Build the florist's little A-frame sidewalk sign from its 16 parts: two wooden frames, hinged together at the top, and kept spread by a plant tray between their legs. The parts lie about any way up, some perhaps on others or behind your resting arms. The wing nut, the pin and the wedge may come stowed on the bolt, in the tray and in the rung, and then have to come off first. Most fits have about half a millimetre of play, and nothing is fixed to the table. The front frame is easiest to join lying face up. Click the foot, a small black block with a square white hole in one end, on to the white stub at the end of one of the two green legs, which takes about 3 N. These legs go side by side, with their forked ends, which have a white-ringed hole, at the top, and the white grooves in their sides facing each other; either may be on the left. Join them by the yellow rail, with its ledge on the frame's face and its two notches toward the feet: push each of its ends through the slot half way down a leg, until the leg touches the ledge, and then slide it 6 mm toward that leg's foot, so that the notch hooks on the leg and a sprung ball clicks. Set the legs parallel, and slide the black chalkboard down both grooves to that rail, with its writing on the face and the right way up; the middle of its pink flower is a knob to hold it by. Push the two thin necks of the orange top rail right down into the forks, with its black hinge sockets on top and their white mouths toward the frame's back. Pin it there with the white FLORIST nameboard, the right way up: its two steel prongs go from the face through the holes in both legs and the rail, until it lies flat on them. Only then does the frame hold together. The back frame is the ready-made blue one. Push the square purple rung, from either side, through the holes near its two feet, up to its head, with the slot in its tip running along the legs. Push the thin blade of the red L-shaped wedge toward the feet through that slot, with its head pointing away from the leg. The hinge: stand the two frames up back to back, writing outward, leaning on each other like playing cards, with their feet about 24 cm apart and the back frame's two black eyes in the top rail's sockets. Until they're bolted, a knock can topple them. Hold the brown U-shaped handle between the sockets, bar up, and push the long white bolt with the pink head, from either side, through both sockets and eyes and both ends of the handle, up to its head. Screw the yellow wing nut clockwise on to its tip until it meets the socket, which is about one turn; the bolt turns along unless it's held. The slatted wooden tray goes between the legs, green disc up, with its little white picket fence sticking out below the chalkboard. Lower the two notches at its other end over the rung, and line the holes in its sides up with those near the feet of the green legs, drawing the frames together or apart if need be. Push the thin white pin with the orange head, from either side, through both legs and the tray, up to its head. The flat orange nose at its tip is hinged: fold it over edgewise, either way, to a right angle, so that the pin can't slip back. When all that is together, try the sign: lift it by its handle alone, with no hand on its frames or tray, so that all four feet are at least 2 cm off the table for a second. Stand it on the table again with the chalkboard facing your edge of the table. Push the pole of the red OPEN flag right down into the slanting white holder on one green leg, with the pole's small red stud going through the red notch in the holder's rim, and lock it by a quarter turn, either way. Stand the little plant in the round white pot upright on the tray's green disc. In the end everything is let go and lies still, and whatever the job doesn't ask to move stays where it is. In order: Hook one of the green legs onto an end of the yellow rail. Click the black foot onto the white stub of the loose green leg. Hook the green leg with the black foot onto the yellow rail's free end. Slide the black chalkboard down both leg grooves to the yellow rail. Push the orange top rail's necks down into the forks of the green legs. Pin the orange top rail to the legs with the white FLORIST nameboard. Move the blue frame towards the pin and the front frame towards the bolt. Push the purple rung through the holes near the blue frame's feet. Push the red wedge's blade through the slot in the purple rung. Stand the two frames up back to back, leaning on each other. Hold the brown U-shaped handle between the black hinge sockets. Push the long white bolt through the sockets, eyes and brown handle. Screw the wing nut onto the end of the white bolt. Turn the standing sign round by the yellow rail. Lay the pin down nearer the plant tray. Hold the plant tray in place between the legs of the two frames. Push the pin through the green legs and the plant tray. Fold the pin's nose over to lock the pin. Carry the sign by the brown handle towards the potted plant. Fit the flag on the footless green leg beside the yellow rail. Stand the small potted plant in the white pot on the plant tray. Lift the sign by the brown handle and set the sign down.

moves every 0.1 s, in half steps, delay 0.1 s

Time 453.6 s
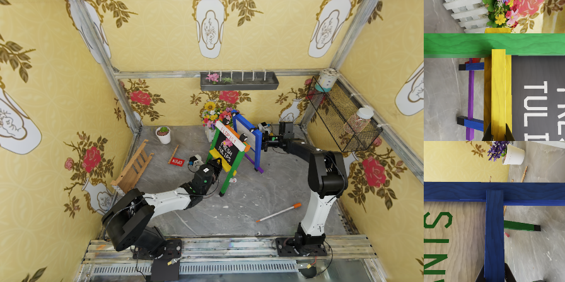C549 R542673397402515515517598513014 L507676371541525588524404516010

L498506500
L500506498
L500506498
L500506500
L498506500
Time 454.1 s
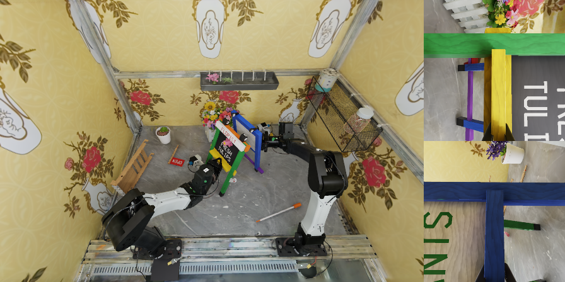C549 R542673396402515514517598512014 L507676371541525588524404516010

L498506500
R500496500 L500506500
R500494502 L498506500
R500494502 L498506500
R500494502 L500504500
R502494502 L500504498
R502494502 L500504498
R500498502 L498504500
R500502502 L498504500
R500506502 L498504500
R500506502 L500504498
R500508502 L500504498
R500508502504500498490 L500504500
R498508502 L498504500
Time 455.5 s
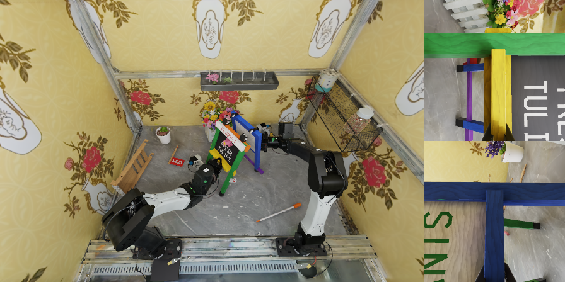C549 R542674396402515514517598512014 L507676371541525588524404516010

R498508500 L498504500
R496508498504502496490 L500504500
R494508497 L500504498
R492508495503502494490 L500504500
R491506493503500494490 L498504500
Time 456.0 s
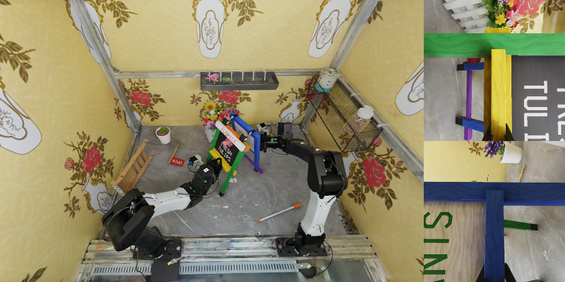C549 R541675396402517514519597514014 L507676371541525588524404516010

R493500493503500494490
R493500493504500496490
R494500495503502494490
R493500493503502494490
R493500493505500494490
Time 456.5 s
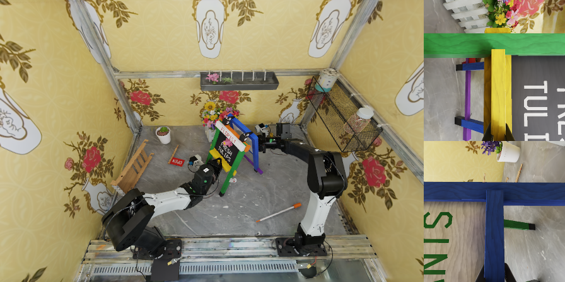C549 R539675395403519514521596516014 L507676371541525588524404516010

R493500493505500494490
R493500493505502494490
R493500493505502494490
R495500494
R499500494
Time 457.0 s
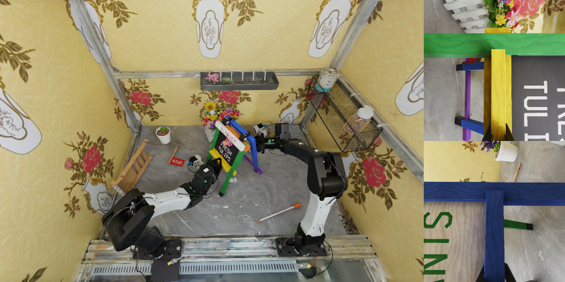C549 R538676394403522515524595518014 L507676371541525588524404516010

R502500496
R502498496
R502498496
R502500496
R502498496
hold
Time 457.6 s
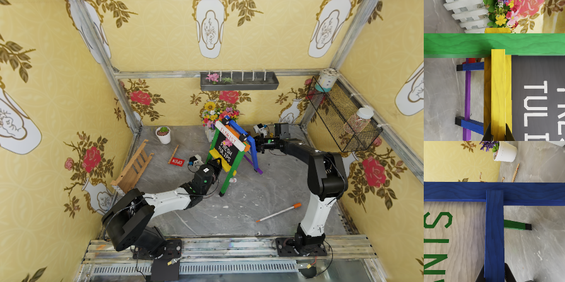C549 R538676394404522515525595518014 L507676371541525588524404516010

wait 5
R498498500
R500500500500500500490 L502500500
L500500500
L500502500
hold
hold
R500500500500500500530 L500502500500500500530
R500500500500500500530 L500500500500500500530
R500500502498500500523 L500500500500500498523
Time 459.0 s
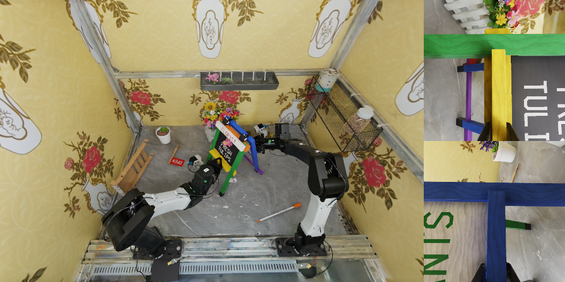C549 R538674393404523516526595520031 L507676370541526588526405516027

R502516504492502501500 L500496500
R503526506488502501500 L500494500
R503524506490502501500 L500494502
R520520502490502501500 L493490487501498494500
R534516499490502501500 L488486473
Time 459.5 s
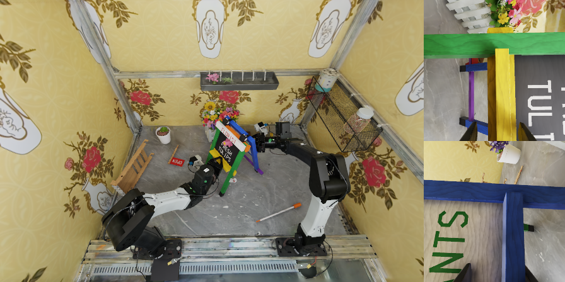C549 R537672393404522516525594522043 L507677370541527587527405516039

R540512497490500499500 L485480465
R534512497492500499500 L488472475503498494500
R528508496492500499500 L488474479504496496500
R524510494492500499500 L486486481
R524510494492500499500 L486492479
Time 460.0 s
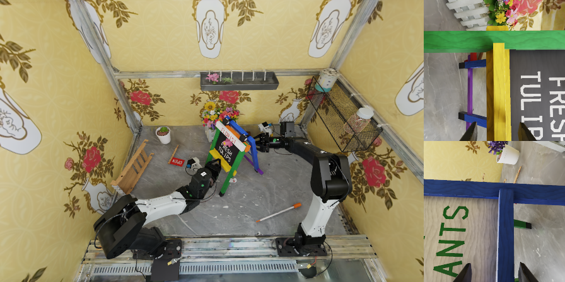C549 R543672393404521516525594522043 L505675366542525587525405516039

R524504496494500499500 L486488481
R526504496494500499500 L486488481
R524504496494500499500 L486488481
R522506494492500499500 L486490481
R516508495492500499500 L489490489
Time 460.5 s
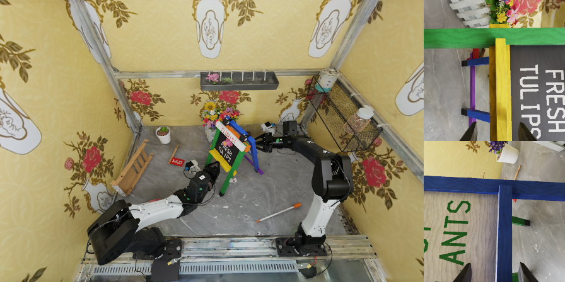C549 R546671392404522516525594522043 L503675362541526587526405516039

R510510497492500499500 L493492493
R506512497492500501500 L496494496
R506510499492502501500 L496494496
R506510499492502501500 L496494498
R506512499492502501500 L496494498
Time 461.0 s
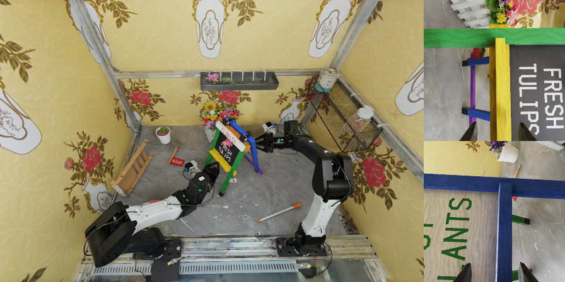C549 R547671392404522515525594522043 L503674361541526588526405516039

R506512499492502501500 L496492498
R504510500492500501500 L496494498
R502510498492500499500 L498496500
R500508498494500499500
hold
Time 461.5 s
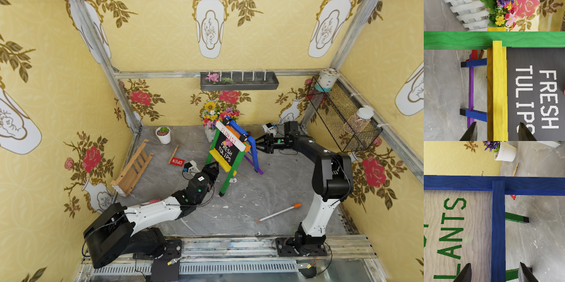C549 R548673391404522515525595518043 L502673361540525588525404516039

R500494502
R500494502
R500494502
hold
hold
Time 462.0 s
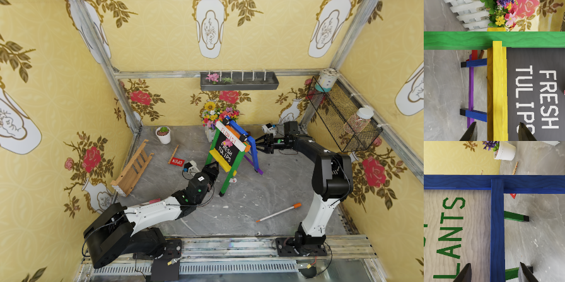C549 R548673391404522515525595518043 L502673361540525588525404516039

hold
hold
R512488541509514489500 L460508501496494504500
R521476582518528480500 L420514501493486511500
R532464614524542474500 L378524503487476517500
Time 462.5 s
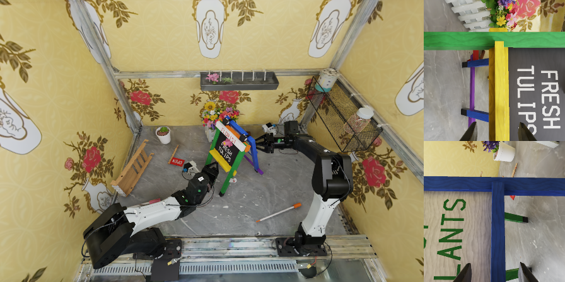C549 R548672393404524517527594520043 L500674361539526588525405517039

R539464629526550472500 L356530505484470521500
R540498635523554466500 L362548508476470526500
R536528639519556462500 L372566509469470531500
R530584632514556451500 L370580511459468532500
R521622623511554441500 L362584510450464530500
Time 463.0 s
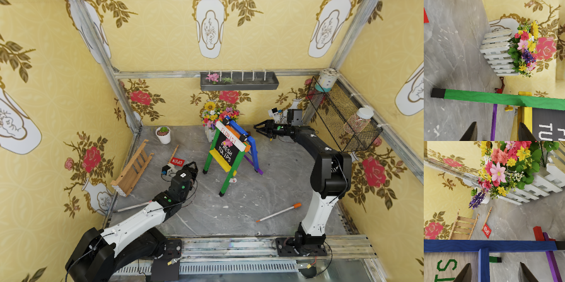C549 R555667415419537546551582525043 L473679363515538591529410533039

R516646609510550431500 L355574499448460527500
R519652603513548421500 L356564488446460523500
R532640592517544416500 L359554470445460517500
R541626583519542414500 L359554454441458515500
R546614570518540412500 L366550431439456509500
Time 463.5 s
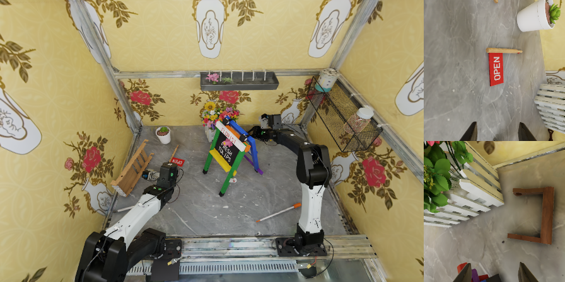C549 R554697431454564561585552510043 L443692363481565573524431568039

R550608562518540410500 L370548415436456504500
R542570547516530432500 L385540402438458499500
R535532531514522457500 L400534394441460495500
R532496523514516479500 L410538389437462487500
R522480524515512489500 L408542384432460482500
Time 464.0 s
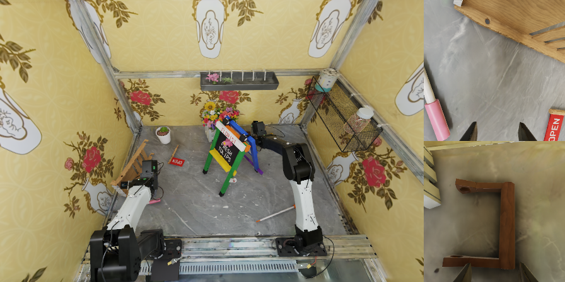C549 R558716436490574567599513501043 L417700348462585536497460591039

R516482521514510495500 L409556398432464476500
R512484517512508497500 L416564411433472470500
R507488513510506499500 L453544444454488476500
R505492508506504499500 L481516471475500484500
L503494490491506493500
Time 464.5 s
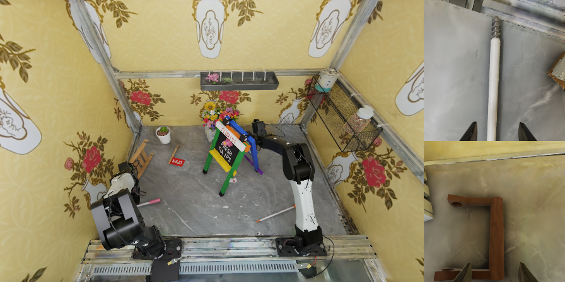C549 R560713439496570571600509498043 L400712332470595493470498596039

L504488496496504496500
R500504498 L504488496
R500506496 L502488496
R498506496 L502490496
R498504496 L502494498
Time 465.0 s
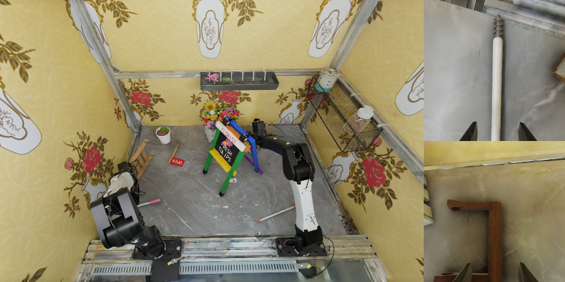C549 R560713440496569572600508497043 L400711332472596492473500596039

R500506496 L502496498
R500506496
R500506496
R500506496
R500504496
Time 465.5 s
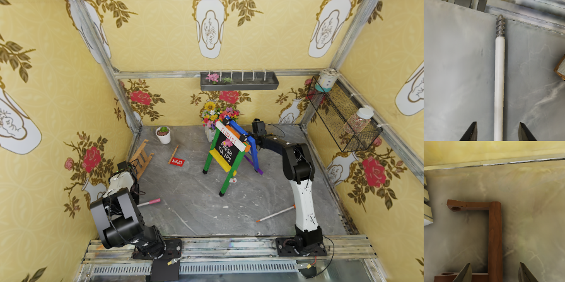C549 R560713440496569572600508497043 L400711331472596491473502596039

R500504496
R499514508 L496514500
R500524520 L492530501502502500500
R498524520 L494530501
R496526526 L494540495
R498522526 L493544493
R499514530 L493546491
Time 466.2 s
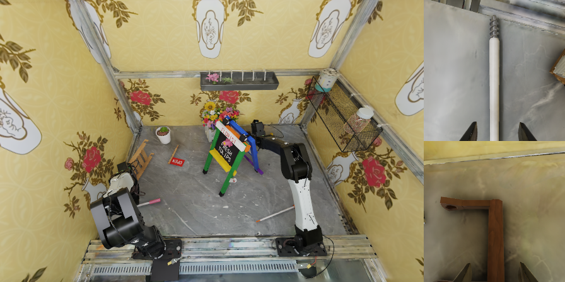C549 R560717442496570571600508497043 L399713332472596493474499597039

R500514524 L493544491
R502514518 L495536490
R499516516 L495536490
R499516516 L495536490
R498516518 L495538488
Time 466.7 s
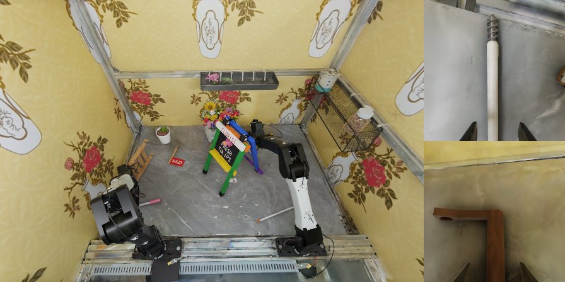C549 R560719445497569572600509496043 L398717332472596493475499597039

R499514516 L497536488
R499512512 L499530488
R499508506 L501524488
R498508504 L503522488
R498506504 L503522486
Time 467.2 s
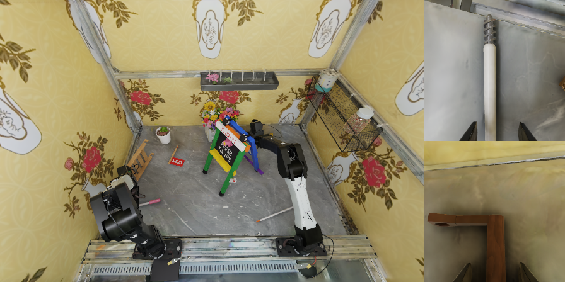C549 R560720447497569572600509496043 L397719332471596494475499597039

R498506504 L503518488
R500506504 L501510492
R500504502
hold
hold
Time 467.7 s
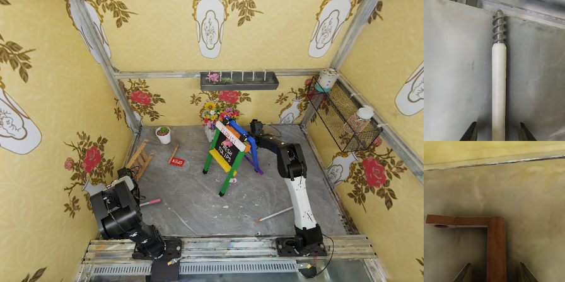C549 R560721447496570572599509496043 L397721331473596492474501597039

hold
hold
R500500500500502500460 L500500500500500500461
R500500500500502500460 L500500500500500500461
R500500500500502500479 L500500500500500500483
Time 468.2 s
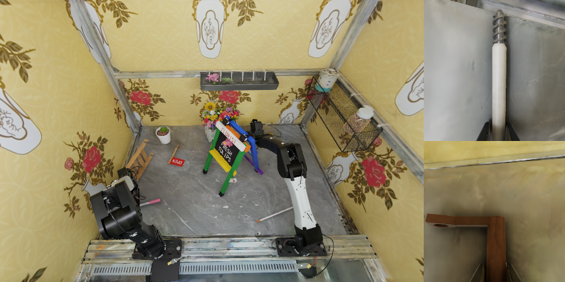C549 R560721447496570571600509497018 L397721331473596492474501597013

R500500500500502500485 L500500500500500500491
R500500500500502500485 L500500500500500500491
R500500500500502500485 L500500500500500500491
R502482500 L500482500
R502464500 L500466500
R502450500 L500450500
R502438502 L497436506
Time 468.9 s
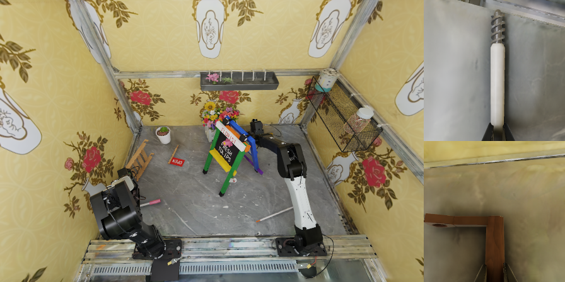C549 R560721447496571571600509497015 L398721330473596491474502597010

R504426502 L495430508
R504412502 L496430504
R502418502506502501490 L500448500
R502424502508502501490 L500464498
R502430504510502503490 L500478498
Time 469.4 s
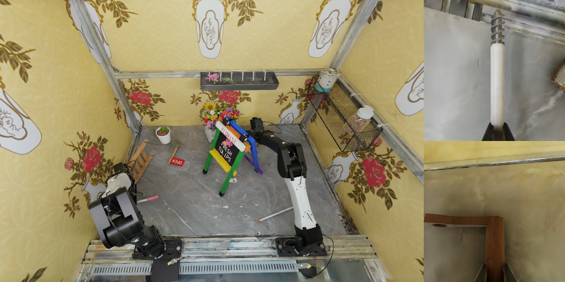C549 R560718447497573568600508496015 L397712331473596492474501597010

R502430504510502503490 L498482502
R503428506512502503490 L497482506
R501430506512502503490 L495482506
R501434508512502503490 L495482508
R501454506508502501490 L497486506
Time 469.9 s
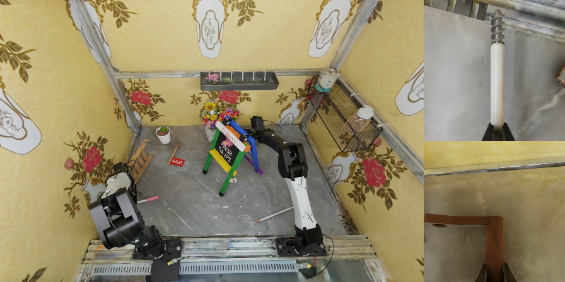C549 R560715447497573568600508496015 L398711330474596491474502597010

R502482502 L498492502
R502506500 L500498500
R502512500
R500512500
R500512500
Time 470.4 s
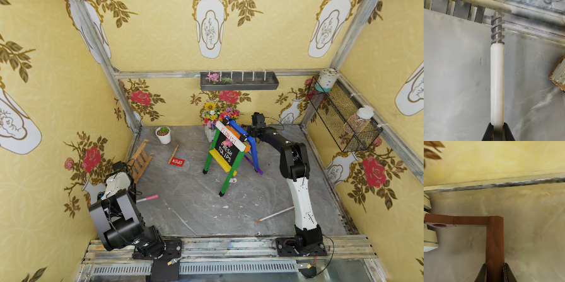C549 R560707448497570572600509496015 L397709331473596492474500597010

R500512500
R500512500
R500512500
R500510500
R500510500
R500510500
R500510498
R500512498
R500512498
R511472485503492492490 L505460514506512499490
R524430474509486483490 L512420527512524499490
R536382453516480471490 L525372534520536498490
R548320448527474466490 L541352531522546496490
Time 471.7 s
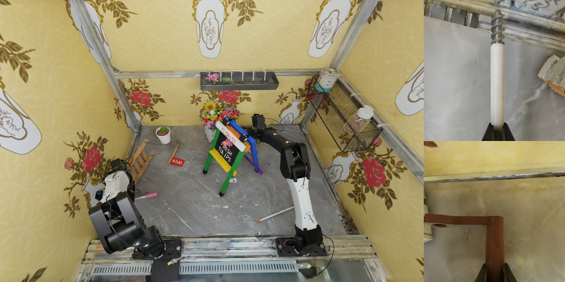C549 R561709444497572569600505499015 L397702333470595498478496597010

R549288446535474465490 L553366532522554494490
R547294446537474465490 L559388537517560492490
R548322432533474459490 L551424578522570496490
R551348415528474453490 L542444619530578499490
R548360402526474448490 L536456657539586507490
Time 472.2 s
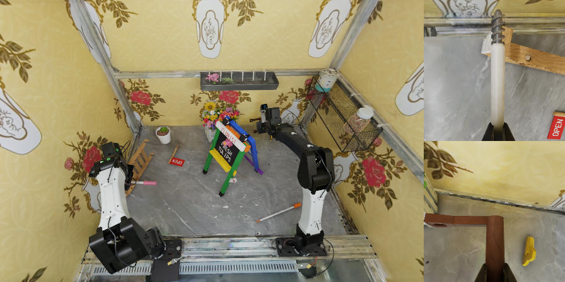C549 R571677433500561579598484513015 L403675343471592525510477597010

R545354396529474445490 L531454690549590514490
R520340404533474441490 L534440708558594523490
R496338412535474437490 L538422711567594530490
R471338422534476433490 L548402709576596538490
R447346422530476431490 L556390704580596541490
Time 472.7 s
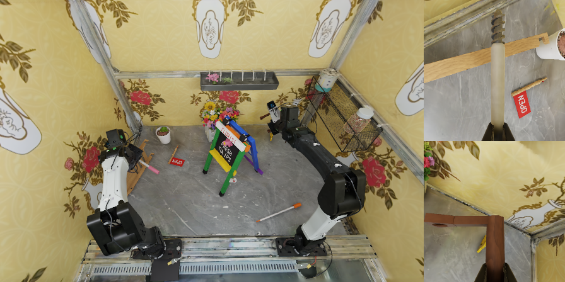C549 R576650415505546589584450521015 L408670373486581557556460572010

R447352416526480431490 L569380691583596549490
R458346409526486431490 L578374678587596553490
R478344404529492437490 L588368657589592558490
R489348401529496443490 L595364640594590560490
R499354394527500445490 L603362620596584564490
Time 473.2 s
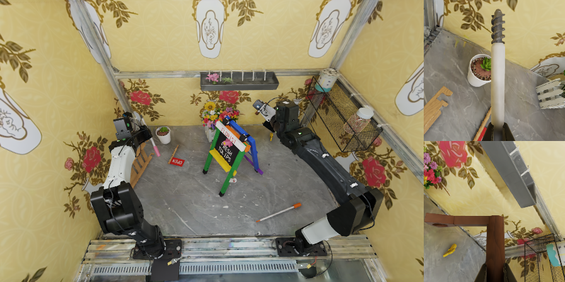C549 R563625401505529596555419521015 L419657404508552585591461515010

R500358390525502444490 L607364601600582568490
R480376405521504446490 L613370578602578569490
R463396425520506448490 L614374560607574571490
R430432458516508454490 L618382540611570571490
R404466486510510459490 L618388522613566571490
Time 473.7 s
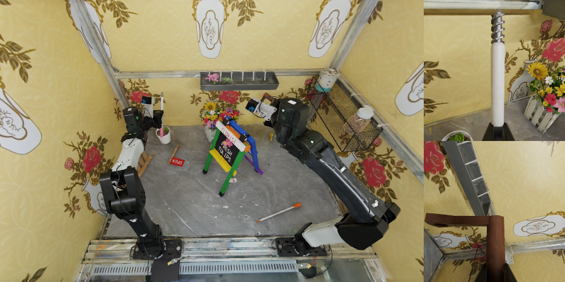C549 R554600385508511599526404509015 L437642423538516591592500462010

R382490500509512463490 L619402502615560570490
R373498495507514469490 L617412488617556570490
R400494481510514477490 L614428472620552568490
R427486472513514487490 L611442462622550566490
R466498473512512495490 L608462448624544563490
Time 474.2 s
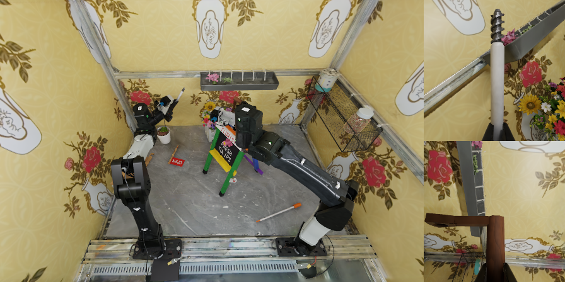C549 R527604385510508599502400507015 L455631427564489576569552449010

R482512477510512501490 L603478441624542562490
R495532484508508503490 L599492435621536558490
R499548490506506501490 L595504436619534554490
R505528492504502504490 L592514450598526542490
R511494489507500507490 L589522466579520533490
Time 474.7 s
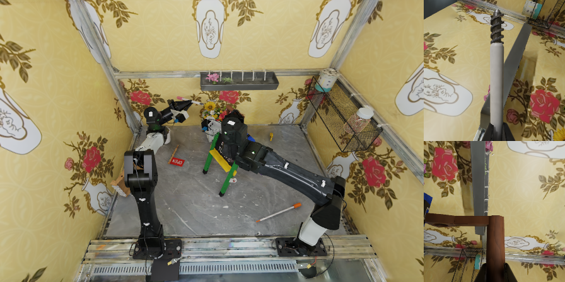C549 R520613383516504599496400505016 L476627420587474541532594490010

R513480485507498507490 L585524485552512522490
R513480485507498507490 L580524497533506513490
R513480485505498506490 L566526500521502508491
R515478485505498506490 L554530501510500505491
R513480487505498506490 L531528507504498504490
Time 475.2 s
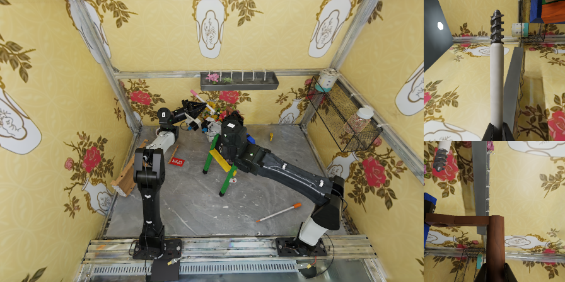C549 R520614383516503599497400504016 L491628416593475527523597513010

R507486489 L513526511
R500494496 L503524510
R496502500 L501522510
R496508502 L501522508
R496508502 L501522506
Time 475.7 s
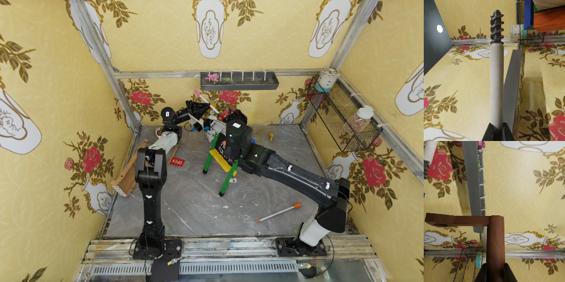C549 R522610381516501599501400501016 L495629416593475526521596516010

R496506502 L501520506
R496502502 L500518504
R496502502 L500510502
R496502502
R496502502 L500496498
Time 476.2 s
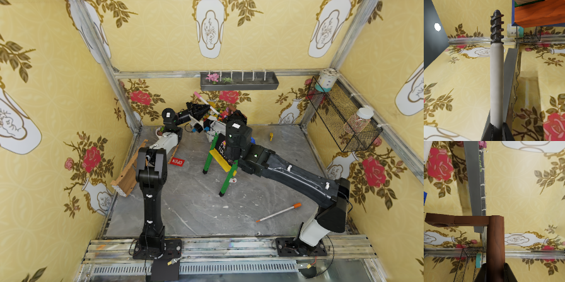C549 R522611381516501599500400501016 L495632417593476527521597514010

R496502502 L500496498
R496502502 L500496498
L500496498
hold
hold
hold
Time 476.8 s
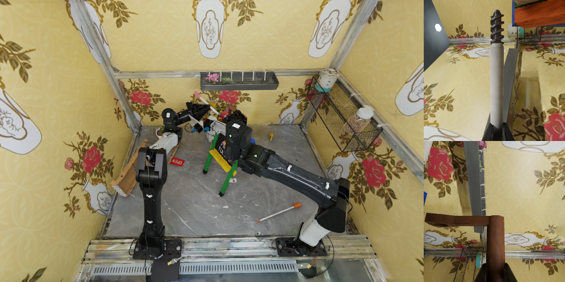C549 R522611381516502599500400502016 L495632417593476527521597515010

R498506500 L506500495
R496510498 L509502491
R498510498 L507502491
R496514498 L509500487502500498490
R494518497 L513492483
R496518496 L513488483
R498514496 L509482485
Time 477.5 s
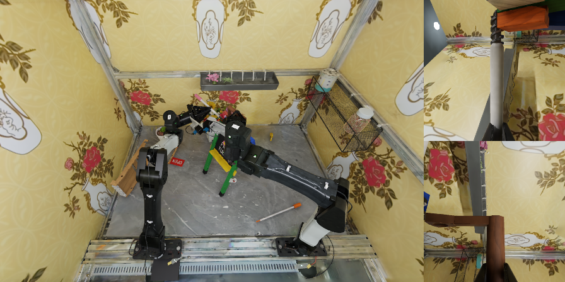C549 R521612381515501599500400501016 L496635417593476528521597513010

R500510498 L505478486
R502508500 L503478488
R502508500 L501478488
R502508498 L501478488
R502504498 L501480488
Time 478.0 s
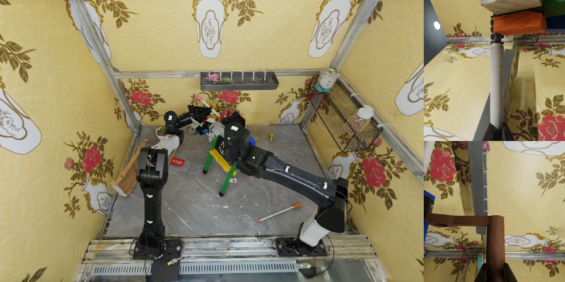C549 R521613381515502599500400502016 L497636416593476528522597513010

L501480488
R504496498 L501484492
R504496500 L500490496
R504498500
hold
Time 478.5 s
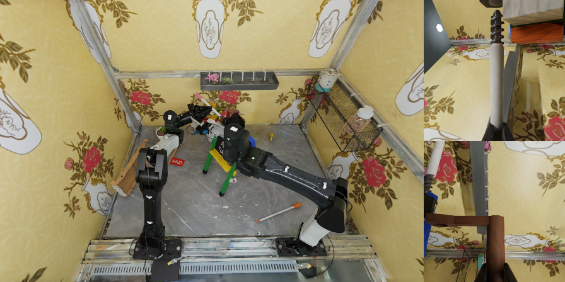C549 R521614381515502599499400502016 L497633415593475527522596516010

L500504502
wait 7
R502500498500504500490 L502502500
R502504498 L504502500
R502508498498506500490 L508504497498502500490
R500512498 L510504495
R498514498 L508504497
R496518498 L504504498
